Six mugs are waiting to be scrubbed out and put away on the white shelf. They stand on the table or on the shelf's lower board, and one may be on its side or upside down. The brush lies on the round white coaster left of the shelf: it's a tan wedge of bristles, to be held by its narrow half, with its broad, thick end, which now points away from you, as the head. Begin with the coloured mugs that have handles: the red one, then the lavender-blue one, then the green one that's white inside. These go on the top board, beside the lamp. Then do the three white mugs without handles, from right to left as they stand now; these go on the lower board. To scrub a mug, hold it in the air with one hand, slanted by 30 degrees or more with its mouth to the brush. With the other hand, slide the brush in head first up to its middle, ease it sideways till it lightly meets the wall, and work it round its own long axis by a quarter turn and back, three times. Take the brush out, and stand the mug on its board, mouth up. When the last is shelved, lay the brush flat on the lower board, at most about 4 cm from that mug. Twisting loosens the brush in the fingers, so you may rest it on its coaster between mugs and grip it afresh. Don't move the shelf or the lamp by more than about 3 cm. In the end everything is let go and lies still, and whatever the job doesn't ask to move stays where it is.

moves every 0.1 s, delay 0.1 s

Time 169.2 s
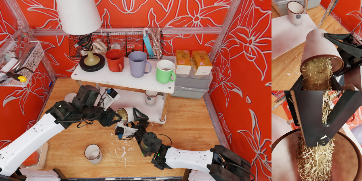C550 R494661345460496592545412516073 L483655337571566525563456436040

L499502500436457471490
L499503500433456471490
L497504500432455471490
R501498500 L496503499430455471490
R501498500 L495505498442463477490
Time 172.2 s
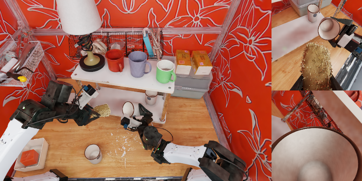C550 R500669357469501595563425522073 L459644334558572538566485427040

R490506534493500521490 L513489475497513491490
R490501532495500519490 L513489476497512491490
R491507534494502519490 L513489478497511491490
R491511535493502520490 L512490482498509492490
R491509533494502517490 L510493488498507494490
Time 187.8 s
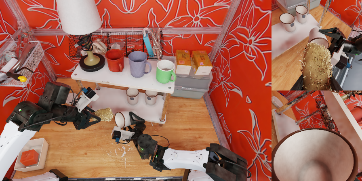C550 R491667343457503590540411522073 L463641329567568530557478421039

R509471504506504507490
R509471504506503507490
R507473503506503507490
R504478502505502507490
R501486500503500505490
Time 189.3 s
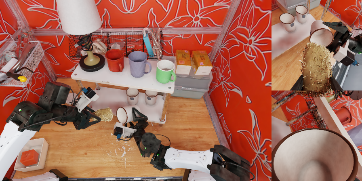C550 R493659344460494592546413515073 L463641329567568530557478421039

R499503500
R500503500
R500503500
R500503500 L513503500501499500490
R500503500 L527507500502498500490
R500502500 L532511507502498500490
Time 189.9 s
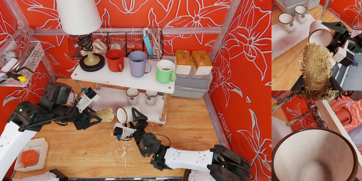C550 R493659344460494591546413515073 L468643326568568527554478419039

R500502500 L528512519503495500490
R500502500 L522510527503494499490
R500502500 L521510526503495499490
R500502500 L520507522503496499490
L519506521504497499490
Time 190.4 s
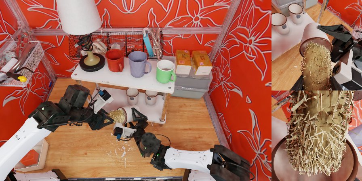C550 R493659344460495591546412515073 L476649332567569528557478421039

L517506519503497499490
L515507518503497499490
L508509514503497499490
L501510511503498499490
L497507508502498499490
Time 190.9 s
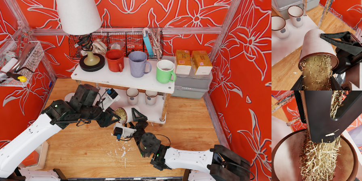C550 R493659344460495591546412515073 L481654336566569529557478421039

L496502507503498499490
L494500506503498499490
L494499505486487491490
L494499504469475484490
L495498503453465477490
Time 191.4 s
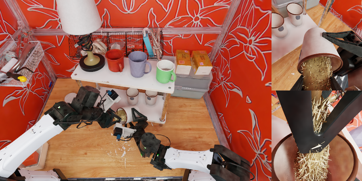C550 R493660344460496591545412516073 L482655336569567527560467428039

L496500502444459474490
L496502501438457473490
L496501502435455472490
L495500501434455472490
R501498500 L495501501432454472490
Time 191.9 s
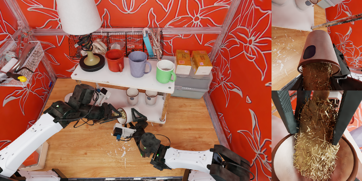C550 R493660344459496591545412516073 L482654336581556518557418501039

R501498500 L495501503444462478490
R501498500 L495501504456470484490
R501497500 L495503504489491499490
R501497500 L494505503517510512490
R501497500 L493506503540524522490
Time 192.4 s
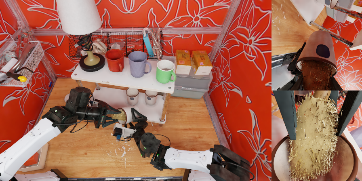C550 R493660344459495591545412516073 L482653336584550518541418540039

R501498500 L493506503553533528490
L492508504560536532490
L490508506565538534490
R500502500 L490508507566539534490
R500502500 L489507507567540535490
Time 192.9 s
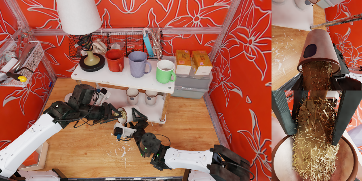C550 R493659344460494591547413515073 L482654336575562522565436458038

R500502500 L490506507555533529490
R499502500 L490503508543524524490
R500502500 L490500507510503508490
L491498506483484495490
R499502500 L493497505461470484490
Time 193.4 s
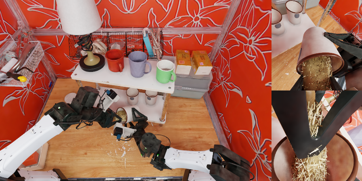C550 R493659344460494591546413515073 L482655336571566526560463430038

L493498504447461478490
L495499503439457475490
L497501503436456473490
L497502503434455473490
R500498500 L496501502433455472490
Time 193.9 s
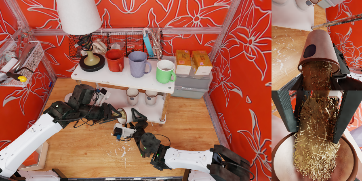C550 R493661344459496591544412516073 L482654336580557518558418502038

R501496500 L495500503445462478490
R501496500 L495500504457470483490
R501496500 L495502504489491499490
R501496500 L494504504517510512490
R501496500 L493505503540524522490
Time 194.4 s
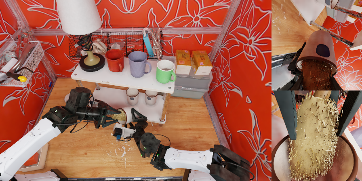C550 R493660344459496591545412516073 L482653336585550518538419545038

R501497500 L493506503553533528490
L492508504561537531490
L491508506565538533490
L490507507566539534490
L489506507567540535490
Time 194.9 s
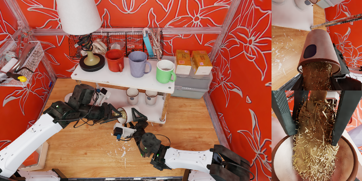C550 R493659344460494591546413515073 L482654336575562522565436458038

L490505507555532529490
L490503508543524523490
L491500508528514516490
R500502500 L491499507517507510490
L491498506510502507490
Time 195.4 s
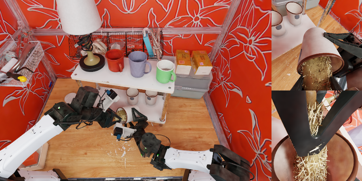C550 R493659344460494591546413515073 L482655336570566527557472422038

L492497506507499505490
L492497505505498504490
L492497506504497503490
L493496505504497503490
L494496504503498502490
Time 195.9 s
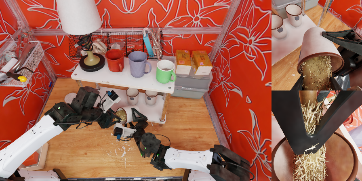C550 R493660344460495591545412516073 L481655337568567529556478420038

L495497503502498501490
L496499502
L497501502
L498501502
L499502502
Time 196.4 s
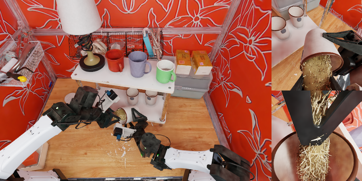C550 R493660344459495591545412516073 L480654337568567531557479420038

L499501502
L499501502
L499501502
L499501502
L499501502
L499501502
L499501502
L500501501
L500501501
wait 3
L500501501483488492490
L500501500466476484490
L501501500451466477490
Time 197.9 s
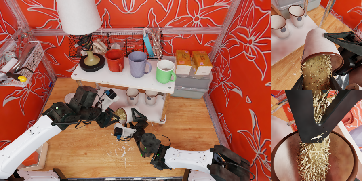C550 R493660344459495591545412516073 L480654336570565527562462432038

L501502500442461474490
L502504501436458472490
L502505501434457472490
L502506502433456472490
R500495500 L501504501432456471490
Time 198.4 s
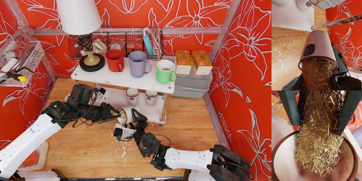C550 R493661344459497591544412516073 L481653336581555519554417510038

R500494500 L500504500444464477490
R500494500 L500505500455472483490
R500494500 L501508499487494499490
R500494500 L501509498515513512490
R500495500 L500510498537528523490
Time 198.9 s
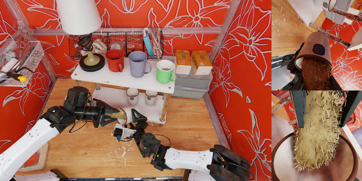C550 R493661344459497591544412516073 L481652337584549521536419545038

R500495500 L500510499551536529490
R499497500 L498512499559540533490
R498499500 L497513500563541534490
R497501500 L496511503566542535490
R497501500 L496510504567543536490
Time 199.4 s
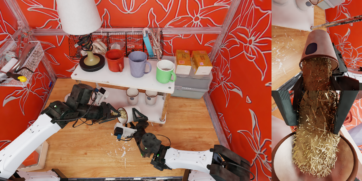C550 R494660344461495592546413515073 L481653336576561521564431468038

R497501500 L496508506555535530490
R497501500 L496506506543526524490
R498501500 L493496500527516516490
R498501500 L490486494517509511490
L481478486510504507490
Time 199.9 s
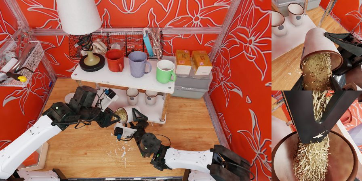C550 R493659344459494591547413515073 L480653336569566529558474423038

R500503500 L474473479506502504490
R501506500 L473475477504502503490
R503510504496500502490 L468477480501502502490
R505514508494498507490 L465479484500503502490
R506518512492497511490 L464480485499505501490
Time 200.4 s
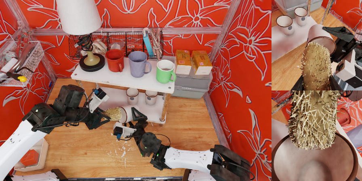C550 R494658346460493592552416516073 L464644334562568538565482427037

R504524516489494515490 L477494486501505500490
R499529518487492518490 L489507491503504499490
R492534523485491519490 L496518499505501498490
R485536525483491519490 L497522511507497498490
R478534528482491520490 L498519519511495497490
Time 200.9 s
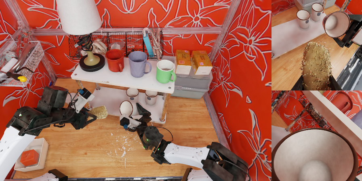C550 R496664354459496591567431527073 L454650335555571545572487432037

R472524532483493523490 L499514523513494496490
R476512523488494519490 L505503517511497495490
R475511523489496517490 L507499516511498494490
R475514524489498516490 L507500516511498494490
R472518530488499515490 L505506515510497494490
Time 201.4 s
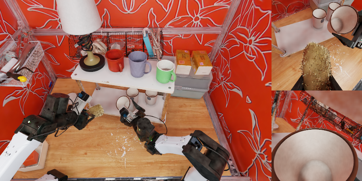C550 R486669366456500590580455540073 L448659343545566560582496442037

R471524532487501514490 L505507515509497494490
R472526532487502513490 L506505516510497494490
R471528533487503512490 L506505517510497494490
R479528525488502507490 L509500513509499494490
R483533526488504507490 L509500513509499494490
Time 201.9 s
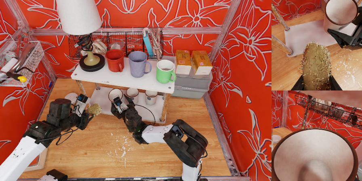C550 R474671377456502590587475543073 L444667350537562570588501453037

R484537528487505507490 L509501514510499493490
R480540535486506508490 L508506516510498493490
R487539527487505505490 L510502512508500494490
R493546524486506506490 L510501514509499494490
R497552523484506507490 L509504518511498493490
